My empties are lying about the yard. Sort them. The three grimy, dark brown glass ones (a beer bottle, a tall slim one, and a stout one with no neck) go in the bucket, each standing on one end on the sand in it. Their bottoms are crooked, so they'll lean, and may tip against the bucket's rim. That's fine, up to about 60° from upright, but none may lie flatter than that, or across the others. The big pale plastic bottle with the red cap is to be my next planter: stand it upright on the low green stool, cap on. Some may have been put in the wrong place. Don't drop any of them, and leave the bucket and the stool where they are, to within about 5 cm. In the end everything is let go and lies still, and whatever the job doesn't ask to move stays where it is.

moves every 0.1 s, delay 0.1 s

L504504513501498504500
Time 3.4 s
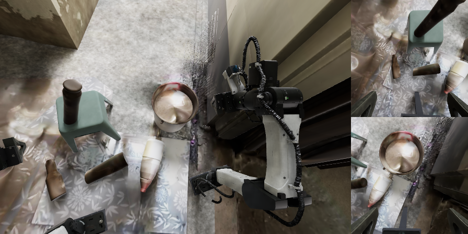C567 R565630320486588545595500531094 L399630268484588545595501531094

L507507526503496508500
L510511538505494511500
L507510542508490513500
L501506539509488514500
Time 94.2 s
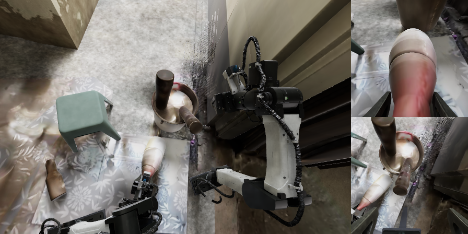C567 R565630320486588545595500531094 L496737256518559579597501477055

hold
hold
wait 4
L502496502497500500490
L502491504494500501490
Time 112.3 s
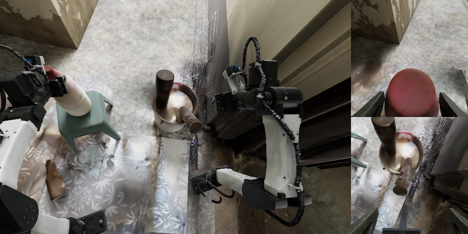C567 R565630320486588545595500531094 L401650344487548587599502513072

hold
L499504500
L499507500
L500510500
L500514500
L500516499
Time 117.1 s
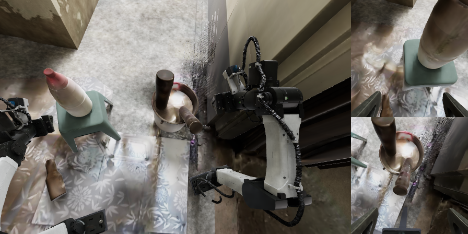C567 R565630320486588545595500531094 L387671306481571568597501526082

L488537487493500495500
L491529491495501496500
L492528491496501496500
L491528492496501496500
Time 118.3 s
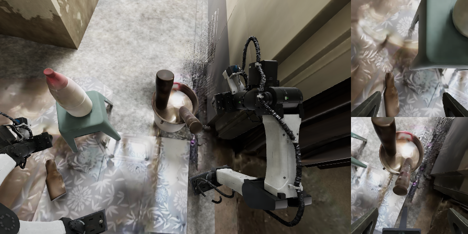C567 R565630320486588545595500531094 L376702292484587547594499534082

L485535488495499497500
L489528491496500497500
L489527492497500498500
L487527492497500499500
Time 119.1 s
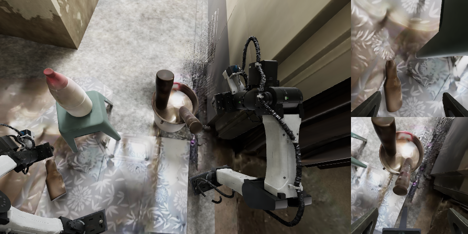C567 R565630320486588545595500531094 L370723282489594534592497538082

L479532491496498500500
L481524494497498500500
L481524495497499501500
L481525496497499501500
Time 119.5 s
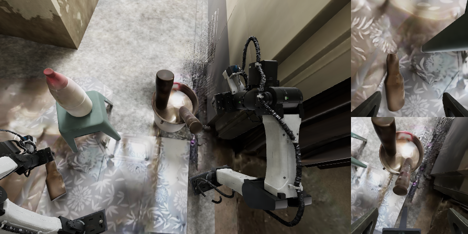C567 R565630320486588545595500531094 L367733277491596527591497541082

L479533493496498500500
L483526493497498500500
L484528492497499500500
L483529494497499500500
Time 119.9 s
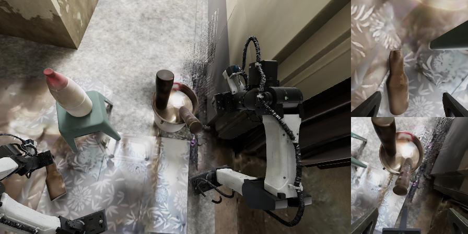C567 R565630320486588545595500531094 L363742273492597522590498543082

L481535494497499500500
L485529494497499500500
L488525496
L489520500499500500500
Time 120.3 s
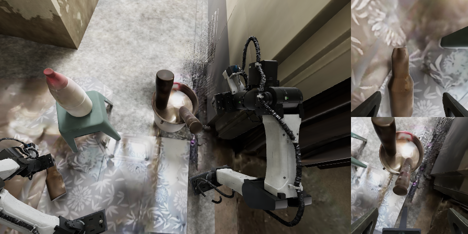C567 R565630320486588545595500531094 L360752270492598518589499545082

L488520502
L490519500499499500500
L492516499
L494514499
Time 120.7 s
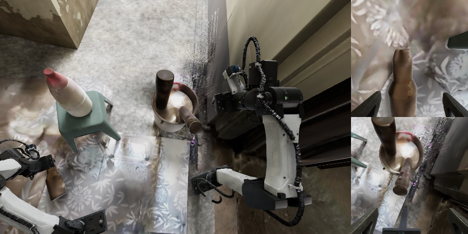C567 R565630320486588545595500531094 L358758270492598517589500545082

L494512500
L494512500499500500500
L493512500
L494512500
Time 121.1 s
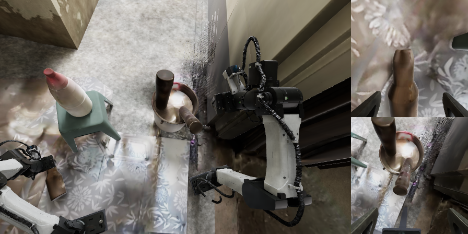C567 R565630320486588545595500531094 L357761270491598516589500545082

L495509499
L497507499
L497505500
L497504501
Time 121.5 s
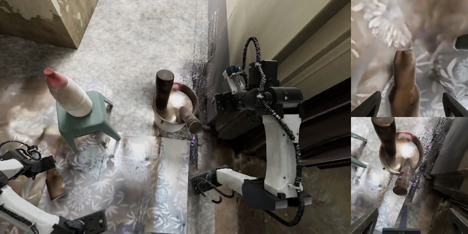C567 R565630320486588545595500531094 L357762270491598516589501545082

L497504501
L497504501
L498503500
L500502499
L501501499
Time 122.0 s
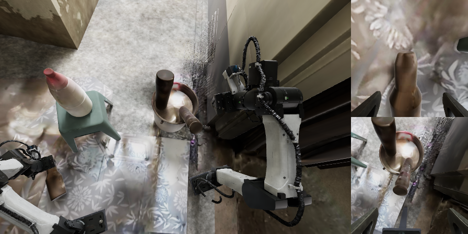C567 R565630320486588545595500531094 L355763270491598516589501545082

hold
hold
L502501499
L502501499
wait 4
L497513499
L493527497
L492538496
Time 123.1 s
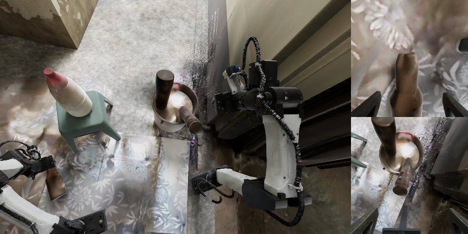C567 R565630320486588545595500531094 L354766270491598515589501545082

L494540497
L494534503
L492528510503501502500
L491523512503501502500
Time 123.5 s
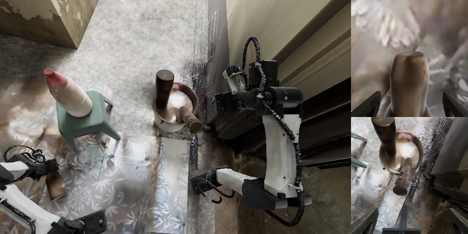C567 R565630320486588545595500531094 L354780267494599513589499546082

L493520512503501502500
L496512509503501501460
L500505507503501501460
L500500506502501501460
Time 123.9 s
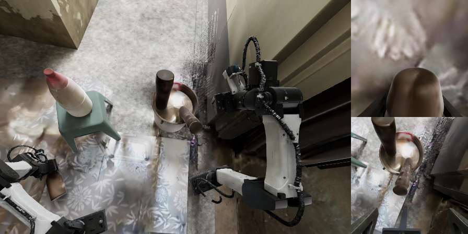C567 R565630320486588545595500531094 L352785269493599514589500546043

L499499506502501501460
L499499506502501501460
L499499506502501501460
L499499506502501501460
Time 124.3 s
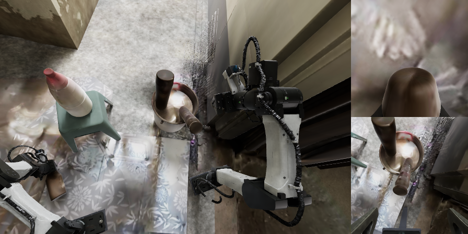C567 R565630320486588545595500531094 L352785269493599514589500546043

L498489505505501503490
L497479505508500504490
L498463505512500506490
L496447507515500508490
L488428510520500511490
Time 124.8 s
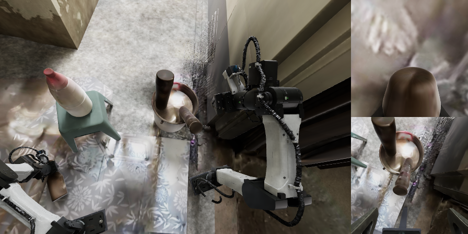C567 R565630320486588545595500531094 L357782268492597521590497544043

L479414513523499514490
L474429516519499514490
L474432518521499516490
L479433517522500516490
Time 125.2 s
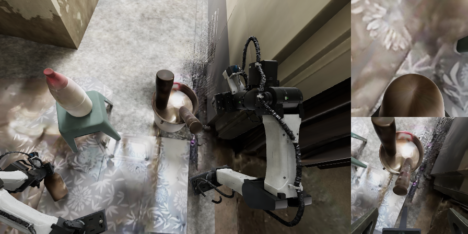C567 R565630320486588545595500531094 L355765269484591538589498545042

L487430511525500515490
L484428511527499516490
L478417515529499519490
L477429517523499517490
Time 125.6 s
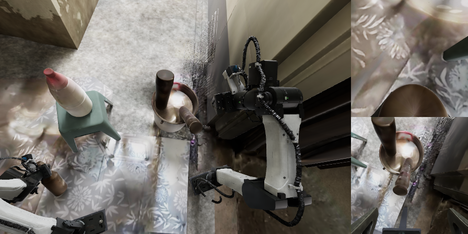C567 R565630320486588545595500531094 L357753267477582553589496545043

L476418519525499517490
L476433519520499515490
L481446514516499511490
L482460513511499509490
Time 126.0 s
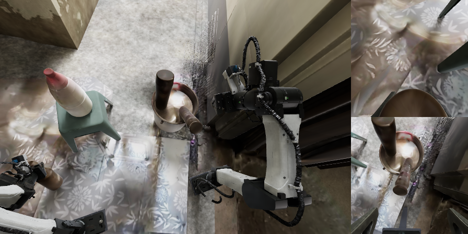C567 R565630320486588545595500531094 L355740269471572564590498544042

L485466511509499507490
L485468510509499507490
L486468510508499507490
L485470509508499507490
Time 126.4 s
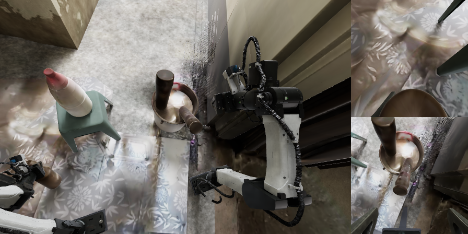C567 R565630320486588545595500531094 L355738270470570565590497544042

L487475508506499507490
L491484505504500505490
L496494502
hold
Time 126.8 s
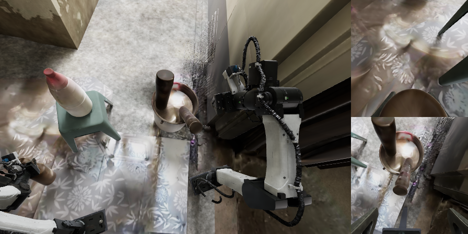C567 R565630320486588545595500531094 L351731272466563569590500545042

L502503498
L502503499
L502503499
L501503499
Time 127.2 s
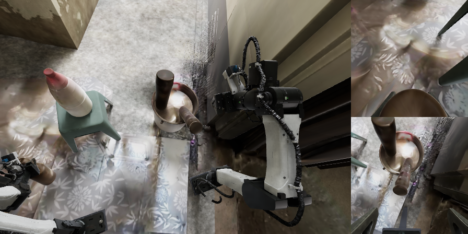C567 R565630320486588545595500531094 L351731272466564569590500545042

L501502499
L501502499
L501502499
L501502499
L501502499
L507487504500501500490
L513472508500503500490
L525456516500507501490
L531446524501510502490
L542448530502513502490
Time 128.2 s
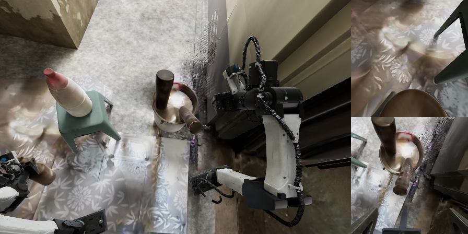C567 R565630320486588545595500531094 L356720275468562571591501540042

L550456529501514500490
L558465526499514498490
L561470525498514497490
L554475522499512498490
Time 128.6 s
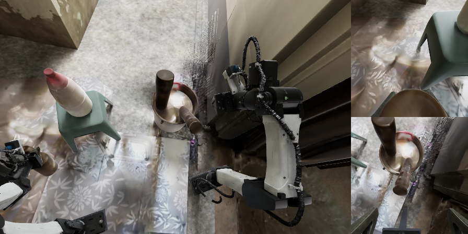C567 R565630320486588545595500531094 L372704285479559578597503524042

L545479518499510498490
L537482515499508499490
L525488510498505499490
L526487511499505500490
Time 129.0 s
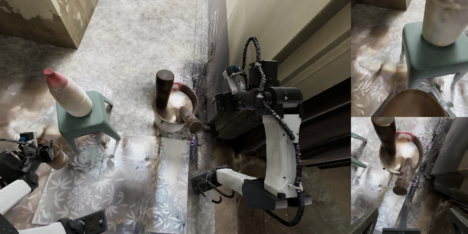C567 R565630320486588545595500531094 L386697291490558581599502511042

L528485512499505501490
L534481515500507501490
L526483513500505501490
L525483513501504501490
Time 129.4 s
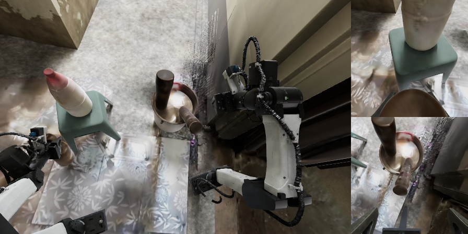C567 R565630320486588545595500531094 L397692295498558582600502501042

L526483514500504501490
L532478517501506502490
L524478516502505502490
L521475518503504502490
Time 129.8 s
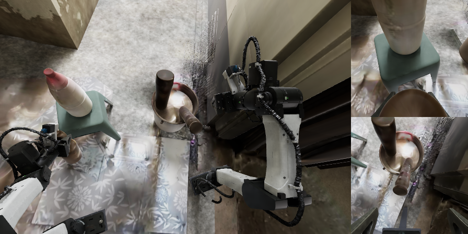C567 R565630320486588545595500531094 L408689297506559581600501492042

L522473521503504503490
L528467524504506503490
L522468523505505503490
L521467523506504503490
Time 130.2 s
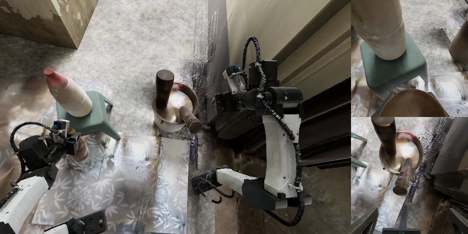C567 R565630320486588545595500531094 L418686300513559580599501483042

L523468523505504503490
L531466524505506503490
L525467522505504502490
L523465522506504502490
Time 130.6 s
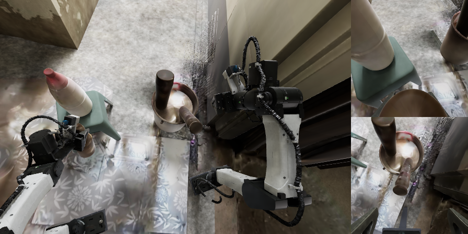C567 R565630320486588545595500531094 L428682304520558579597502474042

L524465523506504503490
L531464525506505503490
L525467523507504502490
L525468524507504502490
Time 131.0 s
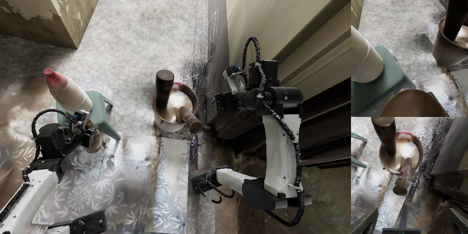C567 R565630320486588545595500531094 L438676307527557578594503466042

L526470524506504502490
L533468527505505502490
L528472525505504501490
L528475525505504501490
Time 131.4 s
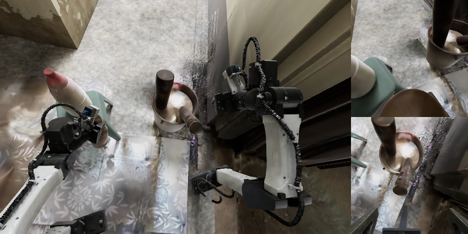C567 R565630320486588545595500531094 L448669311533554577591504458042

L528479525504504501490
L535479527503505502490
L529478525504504501490
L529475525505504501490
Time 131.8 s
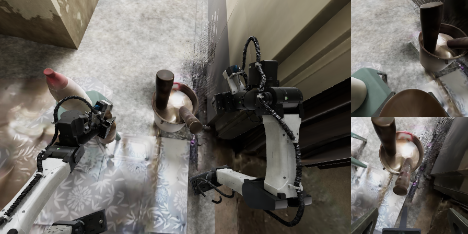C567 R565630320486588545595500531094 L459667315539555574587505450042

L530476526506504501490
L537476528505505501490
L532478524505504501490
L532477524506504501490
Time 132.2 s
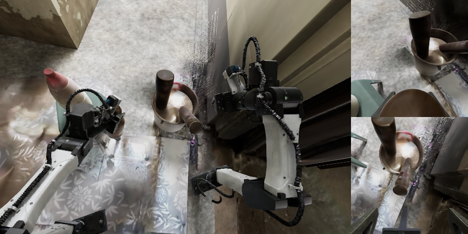C567 R565630320486588545595500531094 L469663319545554571583505444042

L533477525506504500490
L539477528506506500490
L533478524506505500490
L534478523506505500490
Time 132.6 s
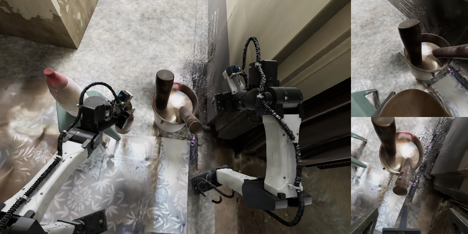C567 R565630320486588545595500531094 L479660324550552569579506438042

L536477523506506500490
L544477525506507500490
L538479521506506500490
L539480519506507500490
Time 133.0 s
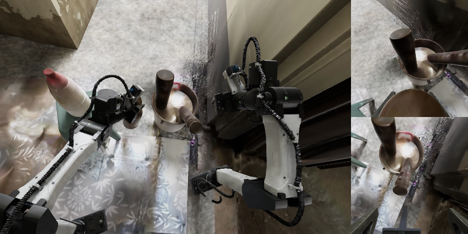C567 R565630320486588545595500531094 L489657328555551566574506433042

L540481520506507500490
L546481523506509500490
L539482518507508499490
L541483516507509499490
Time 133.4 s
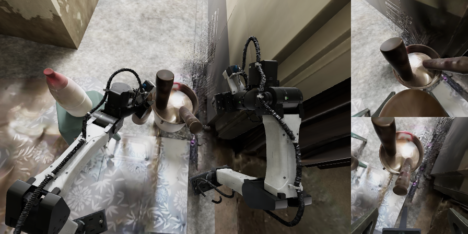C567 R565630320486588545595500531094 L500655333559551562570506428042

L543484516507509499490
L549483521508510499490
L541484517508509499490
L542487514508509499490
